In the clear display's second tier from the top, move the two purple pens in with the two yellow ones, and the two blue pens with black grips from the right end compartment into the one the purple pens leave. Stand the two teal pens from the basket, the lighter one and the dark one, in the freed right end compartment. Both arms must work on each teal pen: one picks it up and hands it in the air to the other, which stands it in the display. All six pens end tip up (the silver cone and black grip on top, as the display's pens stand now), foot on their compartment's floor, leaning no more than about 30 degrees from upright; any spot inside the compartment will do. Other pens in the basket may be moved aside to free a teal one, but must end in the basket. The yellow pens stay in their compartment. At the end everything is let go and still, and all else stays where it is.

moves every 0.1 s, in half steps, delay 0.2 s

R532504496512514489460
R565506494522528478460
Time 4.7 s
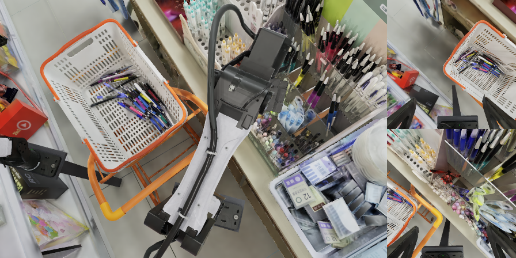C572 R519649323513589544596499472092 L351649368512588547596502472092

R586506482529540470464
R592500472532544466481
R593502469532546466491
R595504470530548467500
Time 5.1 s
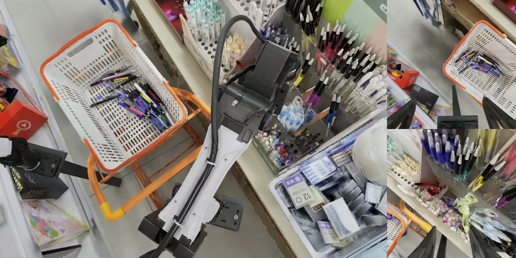C572 R533651325536575556589491455034 L351649368512588547596502472092

R595508470528550468500
R596510467529550470500
R563506470517536481500
R530504472507524492500
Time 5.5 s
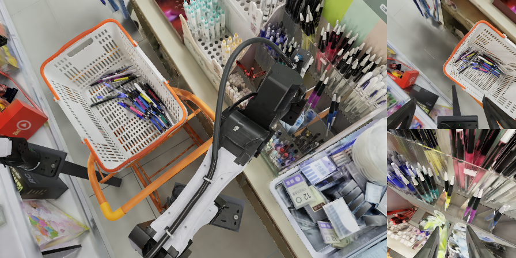C572 R548654324561556557574487434034 L351649368512588547596502472092

R513490482504512495500
R508484486504508495500
R508484489504506495500
R506486490504506495500
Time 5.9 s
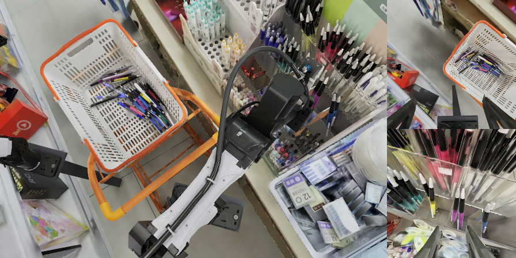C572 R550655322564555554570486430034 L351649368512588547596502472092

R505488493504506495500
R504494495
R503500496
hold
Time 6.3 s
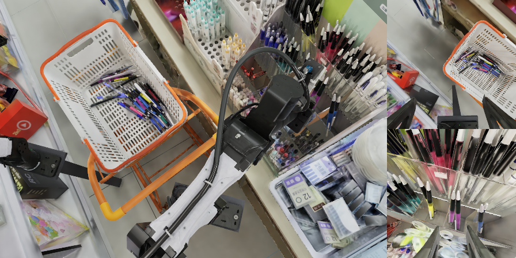C572 R551653321567552553568486428034 L351649368512588547596502472092

hold
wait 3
R513508511
R527516519498498501500
R535528526
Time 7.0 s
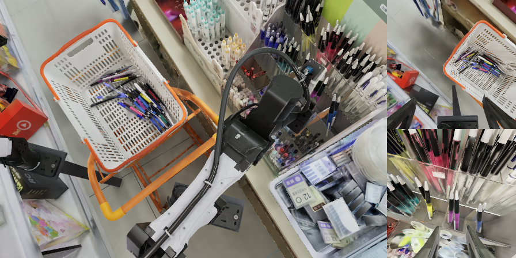C572 R552653321568551553567486427034 L351649368512588547596502472092

R537536530496496505500
R531528531497494504500
R525528529497492502500
R517524527497492502500
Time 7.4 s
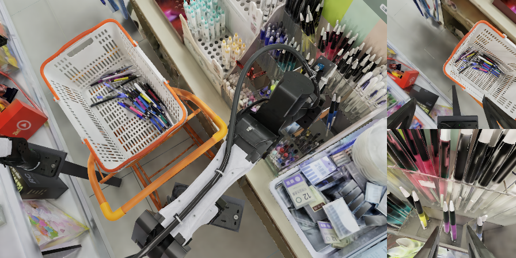C572 R559656324569551551566487426034 L351649368512588547596502472092

R513520523497492502500
R505518518495492503500
R503514514497494502500
R502508512497494502495
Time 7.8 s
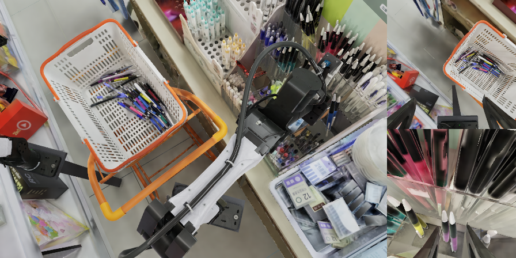C572 R561659327568552552566487426034 L351649368512588547596502472092

R500506512498494501495
R500506512498494501492
R499504510498494501492
R499506510498494501492
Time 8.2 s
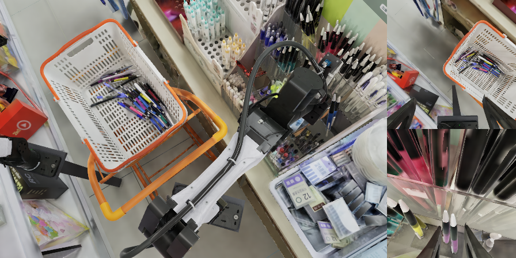C572 R562659327568552552566487426024 L351649368512588547596502472092

R498504508498494501492
R499502507498496501492
R499502507499498503492
R499502507501498502495
